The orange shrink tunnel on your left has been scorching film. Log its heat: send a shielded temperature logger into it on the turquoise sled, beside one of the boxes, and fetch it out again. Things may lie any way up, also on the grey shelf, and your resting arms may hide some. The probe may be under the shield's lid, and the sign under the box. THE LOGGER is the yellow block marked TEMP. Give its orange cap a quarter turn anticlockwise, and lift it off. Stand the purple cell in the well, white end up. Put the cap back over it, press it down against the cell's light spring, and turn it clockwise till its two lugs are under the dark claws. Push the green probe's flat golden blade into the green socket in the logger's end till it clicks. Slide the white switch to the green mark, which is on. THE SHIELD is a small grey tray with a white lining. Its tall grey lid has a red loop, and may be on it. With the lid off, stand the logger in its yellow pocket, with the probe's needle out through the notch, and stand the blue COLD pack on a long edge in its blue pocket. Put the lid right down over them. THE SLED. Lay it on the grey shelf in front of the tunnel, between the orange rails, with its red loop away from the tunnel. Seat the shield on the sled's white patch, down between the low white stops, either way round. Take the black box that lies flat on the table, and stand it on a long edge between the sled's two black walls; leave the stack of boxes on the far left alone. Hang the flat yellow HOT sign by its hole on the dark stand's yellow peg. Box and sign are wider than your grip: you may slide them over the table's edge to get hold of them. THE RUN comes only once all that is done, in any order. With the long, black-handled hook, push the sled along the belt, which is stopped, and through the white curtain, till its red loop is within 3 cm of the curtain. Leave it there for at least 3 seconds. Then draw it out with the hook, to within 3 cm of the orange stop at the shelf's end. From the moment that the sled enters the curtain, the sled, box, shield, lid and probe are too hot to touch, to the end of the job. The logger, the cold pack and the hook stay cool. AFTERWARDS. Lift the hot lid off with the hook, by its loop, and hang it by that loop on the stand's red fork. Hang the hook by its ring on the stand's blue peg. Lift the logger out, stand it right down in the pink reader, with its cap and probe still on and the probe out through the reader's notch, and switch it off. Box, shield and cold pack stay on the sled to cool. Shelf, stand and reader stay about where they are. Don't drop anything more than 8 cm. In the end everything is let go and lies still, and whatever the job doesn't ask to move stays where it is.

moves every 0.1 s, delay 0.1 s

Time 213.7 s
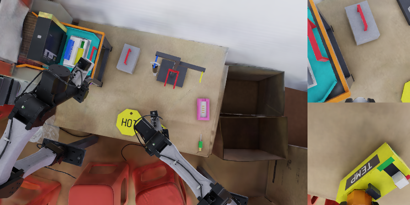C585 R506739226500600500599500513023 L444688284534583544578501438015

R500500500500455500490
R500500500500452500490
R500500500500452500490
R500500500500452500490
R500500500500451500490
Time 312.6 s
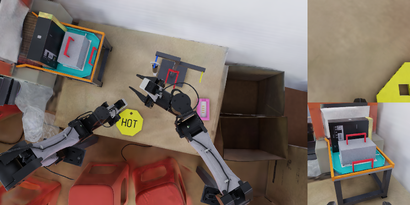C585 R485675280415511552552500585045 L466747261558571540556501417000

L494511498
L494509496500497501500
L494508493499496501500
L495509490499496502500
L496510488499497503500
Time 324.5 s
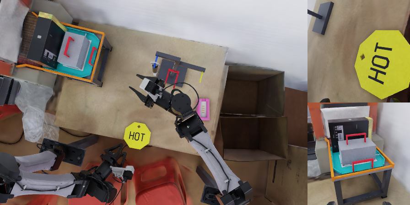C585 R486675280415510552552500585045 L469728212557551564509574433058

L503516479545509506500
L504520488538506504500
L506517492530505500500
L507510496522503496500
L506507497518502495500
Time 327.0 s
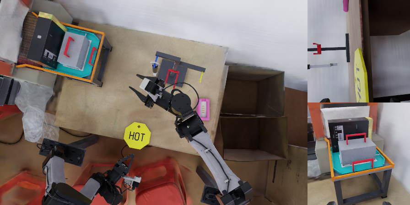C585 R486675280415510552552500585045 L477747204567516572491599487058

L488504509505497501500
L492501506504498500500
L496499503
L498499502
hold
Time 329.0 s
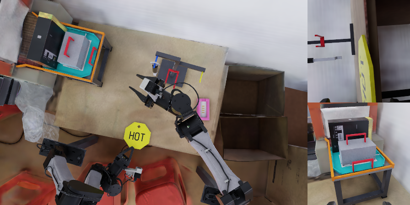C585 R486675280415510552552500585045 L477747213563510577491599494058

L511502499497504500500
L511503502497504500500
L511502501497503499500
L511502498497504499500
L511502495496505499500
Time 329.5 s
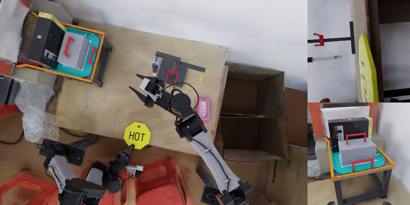C585 R486675280415510552552500585045 L478747216561510578490599495058

L511501493496505499500
L511501493496505498500
L510501493496505498500
L510501493496505498500
L509500494497504499500
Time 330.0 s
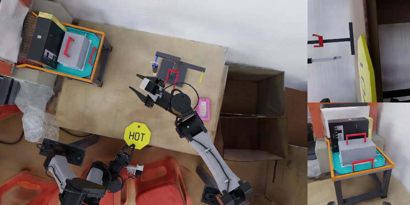C585 R486675280415510552552500585045 L479748216562511577490599494058

L507500495498503499500
L505499497
L503499499
L501498500
hold
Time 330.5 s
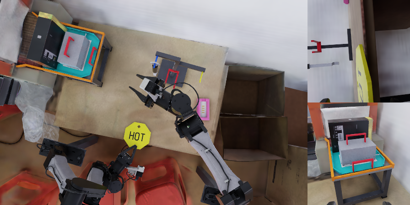C585 R486675280415510552552500585045 L480748215565513575490599492058

L500499500500499499460
L500499500500499499460
L500499500500499499460
L499499500500499500481
L499499501500499500495
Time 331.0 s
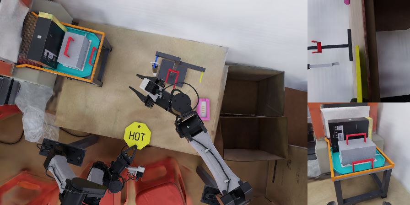C585 R486675280415510552552500585045 L481748214565512575491599492005

hold
L498501501
L498501501
L498501501
hold
L498501501
L498501500
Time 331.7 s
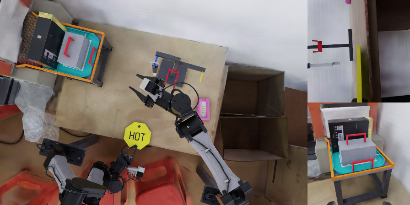C585 R486675280415510552552500585045 L481748214565512575492599491004

L498501500
L498501500
L499502500
L499502500
hold
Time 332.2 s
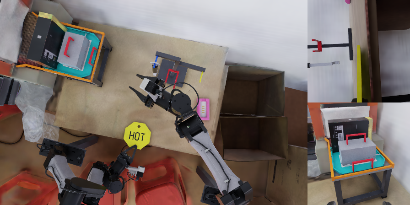C585 R486675280415510552552500585045 L481748215565512575491599491004

R510502481485495511490 L500490499502502504497
R519504462471490522490 L500478498503504507497
R533506447460488527494 L501466501502505507497
R542491443459487530500 L504457501500507505497
R545478442460487530500 L509453501499510504497
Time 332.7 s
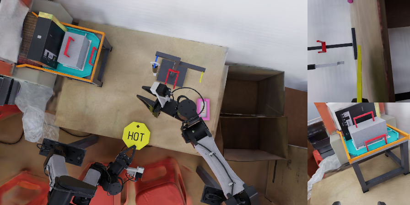C585 R492685270412514545547534582035 L480741215565514574487599493004

R545476441460486528500 L510452503500512504497
R542484439459485525500 L513440508500515497497
R540494439458484523500 L516428513500518489497
R534510441458484520500 L515443517504520488497
R529521443459484518500 L516461515508521489497
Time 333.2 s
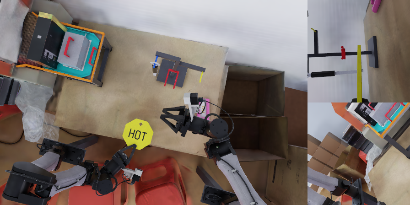C585 R512684250405506531522582553035 L483718221573513567492599490004

R518536448462485515500 L513478515511520492497
R511544452464486512500 L512480515511518492497
R503551462469489509500 L516477509508514490497
R498561471471492506500 L519475502506512489497
R493545483479495503500 L521474498505509489497
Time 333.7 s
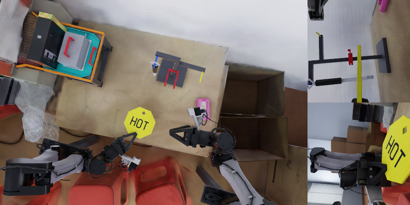C585 R518703233402502518504600508035 L484718232580511559489599497004

R488522490489496502500 L522471501504506488497
R484499493499496503500 L520468501504505487497
R482497494502495502500 L517468498503505487497
R486501497501497501500 L512471496503505487497
R492502500 L511471496503504488497
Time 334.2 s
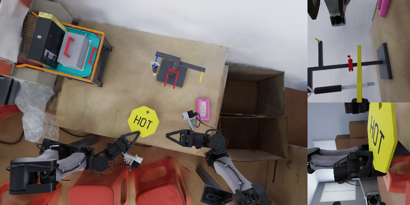C585 R515711230401502513502600495035 L487718233582511556488599498004

R495503501 L511471497503504488497
R496503502 L511471497503504488497
R496503502 L509472497503503488497
R496503502 L506476498502502489497
R497503501 L503481499502501491497
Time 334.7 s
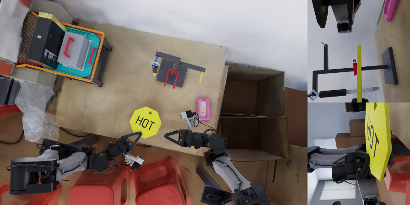C585 R514711230401502512501600495035 L489716232584507554492600500004

R498502500 L502485499501500492497
L501488500500500494497
L500492500500500496497
L499496500
hold
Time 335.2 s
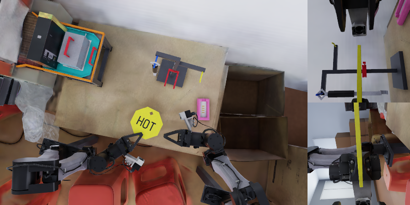C585 R513711229401502512501600495035 L490711232585500553499600501004

hold
hold
hold
L499502501
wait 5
R494500500500496500500
R487499499501493501500
R481499499502491501500
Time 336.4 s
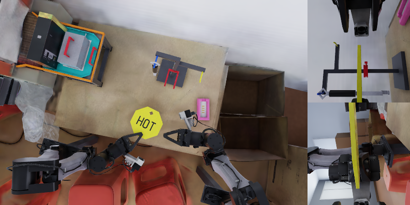C585 R512711230401502511501600496035 L490711232584500553500600501004

R479500498502491501500
R479500495502491501500
R481500494501491501500
R486500493501492501500
R489500493501493501500
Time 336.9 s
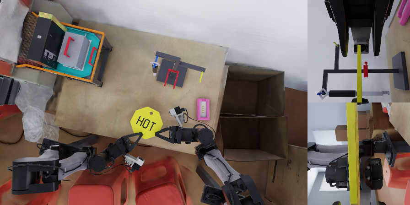C585 R503711232400500504500600498035 L490711232585500553500600501004

R490499493501493500500
R491499493501493500500
R491499493501493500500
R494503493500494500500
R494505493499494499500
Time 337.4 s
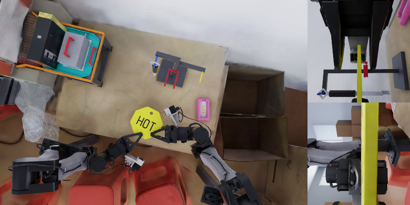C585 R499710232400499500499600501035 L490711232585500553500600501004

R493504493500494500500
R494501493500494500500
R496502493500495500500
R499501493500496500500
R500501494500496500500
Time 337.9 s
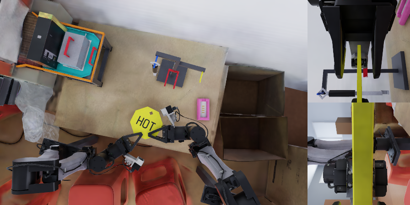C585 R497711231400499498499600501035 L490711232585500553499600501004

R501501494500496500500
R501501494500496500500
R501501495500497500500
R500500496
R500500498
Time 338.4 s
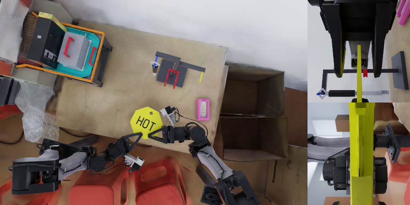C585 R497711230400499496499600501035 L490711232585500553499600501004

hold
R500500499500500500466
R500500500500500500466
R500500500500500500487
hold
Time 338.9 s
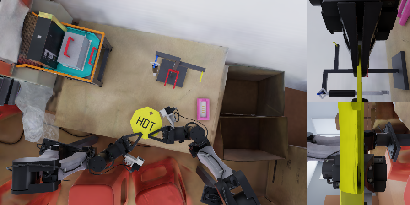C585 R497711230400499495499600500004 L490711232585500553500600501004

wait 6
L500501500500500501521
L500501500500500501521
L500500500500500500516
hold
L500498499
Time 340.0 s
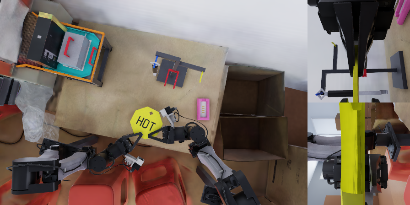C585 R497711230400499495499600500004 L490712232585501553498600501023

L501498499
L492498494500501499500
L486498490500503500500
L482497487500504499500
L488495489500503498500
L492497489500503499500
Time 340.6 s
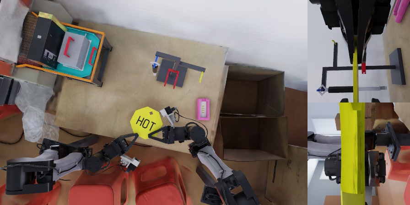C585 R497711230400499495499600500004 L485712231585501552498600501023

L492498490
L491497490500503499500
L491497491
L492498492500502499500
L493499492
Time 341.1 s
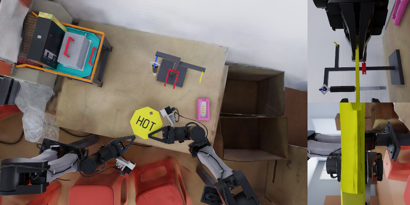C585 R497711230400499495499600500004 L482711228587501550498600501023

L492500492500502500500
L494498494
L496498496
L499500497
L499502498
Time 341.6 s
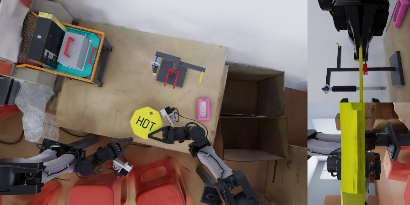C585 R497711230400499495499600500004 L480710226588500548499600501023

L499502498
L499502498
L500502498
hold
hold
hold
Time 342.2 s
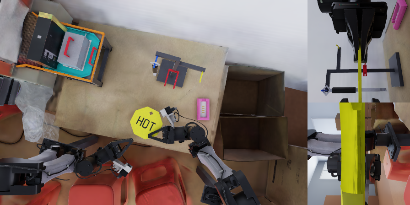C585 R497711230400499495499600500004 L480711225588500547499600501023

hold
R513498508519504502498
R525496517538508504498
R538497524548511502498
R547500528549513499498
R551501528548514495498 L511503507485506497500
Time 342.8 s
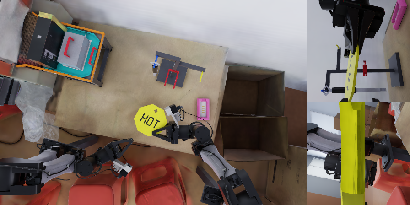C585 R503710234400497501498596529004 L480711225588501547499600501023

R551497525548512491498 L521505514470512494500
R552492523545511487498 L531499527459513490500
R553491524542511484498 L538487531454513485500
R549496521534509482498 L542482531451514483500
R544499520528507481498 L542483532449514483500
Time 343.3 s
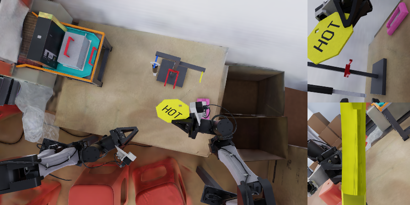C585 R523706246402503519516564575004 L487711238590508543508594467023

R538502517522504480498 L541487533448514485500
R535504514518503480498 L541493534446514488500
R532507512514501480498 L539494535446513489500
R531509510511501479498 L538492536447511489500
R531511510508500479498 L535493534450510491500
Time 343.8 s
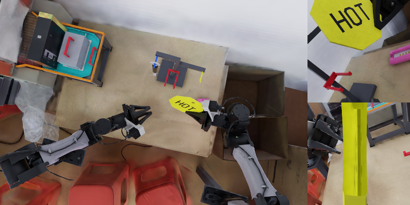C585 R536703255405517527531531590004 L501703257594510532521556420023

R531513510506499478498 L533494532452510492500
R529518509502497478498 L529492533460508492500
R528526509498496478498 L526489534467506493500
R525535507493494479498 L517494522477505495500
R524538506491493480498 L510498510486504498500
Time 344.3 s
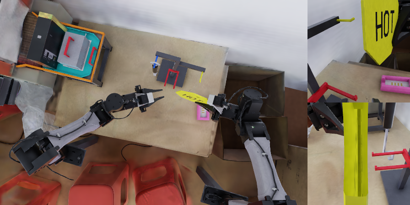C585 R544700264411534530534505594004 L512698272597511523522511403023

R519533509491493483498 L505503501492504500500
R516527511491493486498 L505504501495504500500
R512522503490495491498 L505501502497503499500
R510519493490497495498 L505500502499503499500
R508518484488499498498 L503500503
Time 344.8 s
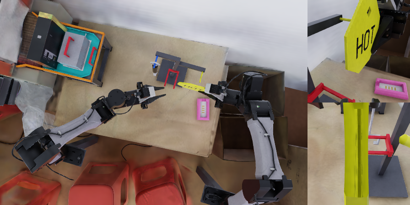C585 R548705274416548525527496596004 L513698273597512520520501402023

R507515486489500499498 L501499502
R507514488490501499498 L500498502
R507513489490501500498 L500498502
R506512490491501500498
R505511491492501500498
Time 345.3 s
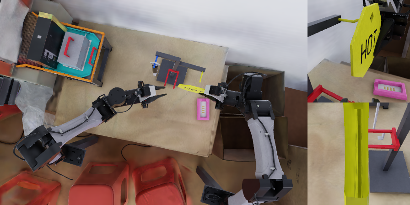C585 R549706272417551523526499597004 L514698273598511518518501402023

R502509493493500500498
R500508495495500500498
R499505497497500500498
hold
hold
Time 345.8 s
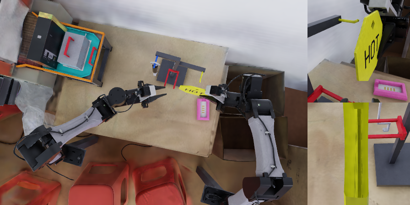C585 R550709271417552520527505596004 L514698273598511518518501402023

hold
R500498503
R501497505502500501498
R502496508
R503495511503500501498
R503494511503500501498
R503492511504500501498
R503490511505500501498
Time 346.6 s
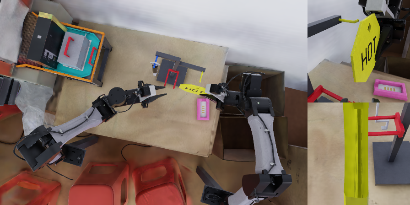C585 R551710272417552520527506596004 L514698273598511518518501402023

R503490510505500501498
R502491509504500502498
R502492507504500502498
R501492507504500502498
R500491506504500501498
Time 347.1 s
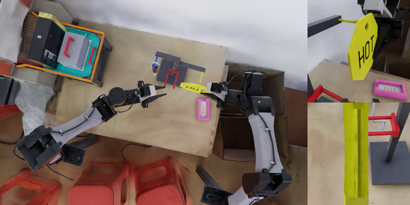C585 R552710273417552521527505596004 L514698273598511518518501402023

R500491506504500502498
R500491506503500502498
R500492504503500501498
R499494503
R499497501
R499498501
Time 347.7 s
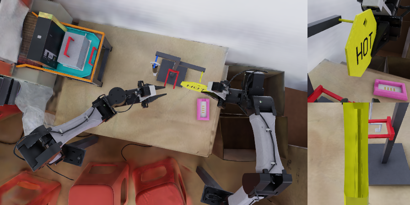C585 R552709274417552522528503596004 L514698273598511518518501402023

R499498501
R499498501
hold
hold
hold
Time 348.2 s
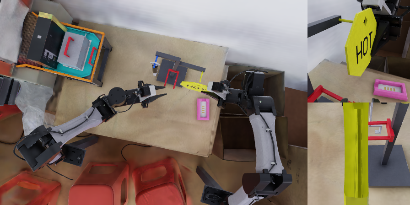C585 R552708275417551522527503596004 L514698273598511518518501402023

hold
R500499502
R501499504
R502499506501500500498
R502502505
R502505504
